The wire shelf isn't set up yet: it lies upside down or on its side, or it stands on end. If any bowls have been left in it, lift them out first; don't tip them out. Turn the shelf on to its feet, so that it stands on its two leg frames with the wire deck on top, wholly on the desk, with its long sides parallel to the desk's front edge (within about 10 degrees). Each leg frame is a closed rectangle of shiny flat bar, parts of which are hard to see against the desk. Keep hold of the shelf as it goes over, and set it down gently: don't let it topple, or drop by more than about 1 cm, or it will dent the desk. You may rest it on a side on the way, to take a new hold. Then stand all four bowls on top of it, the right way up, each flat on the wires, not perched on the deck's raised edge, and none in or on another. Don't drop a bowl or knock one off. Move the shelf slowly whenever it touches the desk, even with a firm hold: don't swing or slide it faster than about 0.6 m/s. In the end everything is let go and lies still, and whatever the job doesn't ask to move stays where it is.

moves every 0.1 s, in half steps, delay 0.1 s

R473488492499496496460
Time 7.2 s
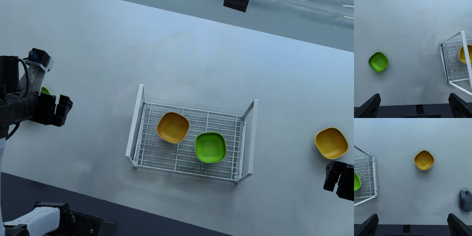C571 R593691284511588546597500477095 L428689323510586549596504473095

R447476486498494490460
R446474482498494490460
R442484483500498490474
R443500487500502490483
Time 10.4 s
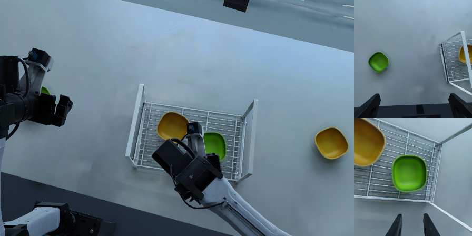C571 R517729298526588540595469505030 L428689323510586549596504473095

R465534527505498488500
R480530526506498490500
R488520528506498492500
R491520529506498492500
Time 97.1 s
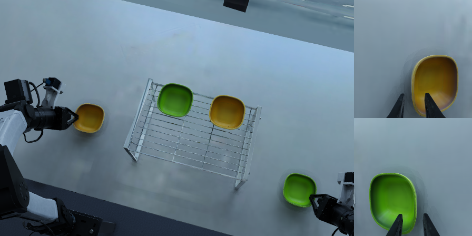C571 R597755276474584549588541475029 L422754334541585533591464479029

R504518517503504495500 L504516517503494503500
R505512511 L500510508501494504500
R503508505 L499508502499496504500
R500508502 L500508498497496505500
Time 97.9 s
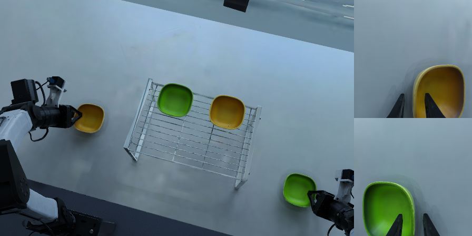C571 R598758279476583551588540475029 L423757337540584536592465481029

R500504498498502499470 L500502498499500502470
R502502500498502499470 L498502499500500500470
R502500500498500499488 L500500498500500500489
hold
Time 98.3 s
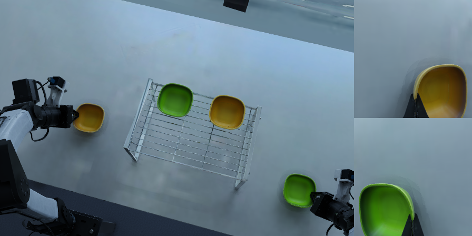C571 R597759279477583550588540474002 L423757337539585535592466481002

hold
hold
R502464500 L501466498
R500430500 L501430498
R478390510 L524390488
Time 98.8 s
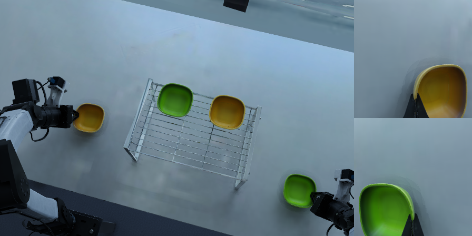C571 R597758279477584549588540474002 L423757336539586534592465482002

R451364518 L546358487
R420364520 L572350474504502499498
R407376517500502508498 L583362459
R405384515497506511498 L581374453493498498498
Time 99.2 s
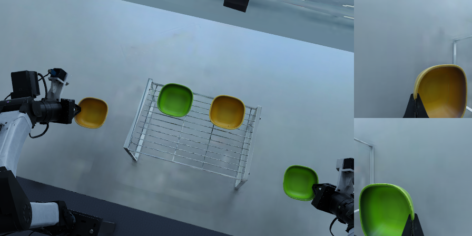C571 R590738283479584551591536479002 L431738335539584537592467478002

R407386515495508512498 L578380450491496498498
R412382518496510509498 L579378452494494500498
R414380517498512507498 L577376452496494499498
R446418507497512505498 L547412464496492499498
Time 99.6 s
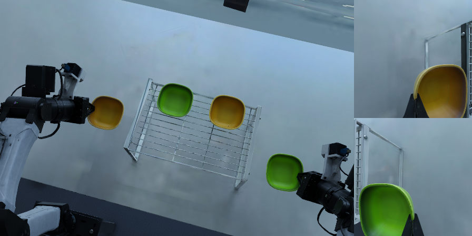C571 R574720288475583549591538482002 L445720329541585534591466475002

R477456498497514505498 L515448478496490499498
R504486491497514505498 L493480487494488501498
R505490495499510502498 L492486492498492500498
R504488499502506501498 L495482497
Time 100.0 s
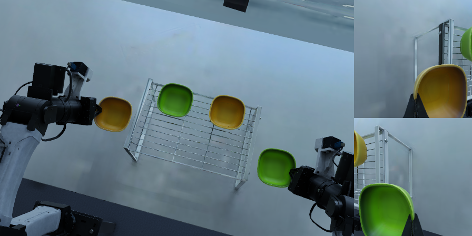C571 R569714288475584548589539478002 L450713325540586532591466477002

R504486501504504501498 L496480501
R503486503506502500498 L496480501
R503486503506500499498 L499480502
R501486504 L499486502
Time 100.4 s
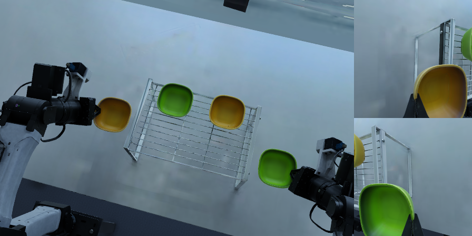C571 R569714288476585547589539475002 L450712325540586533591466479002

R501490504 L499494502
R499496502
hold
hold
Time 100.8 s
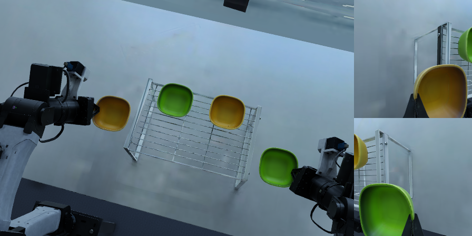C571 R569712288476584549589539476002 L450711325540585535591466479002

hold
R472496511 L526498489
R445492520 L552494479
R424488527 L575490469500502500498
R424484533 L583486467
R436484534502510500498 L572488474500496500498
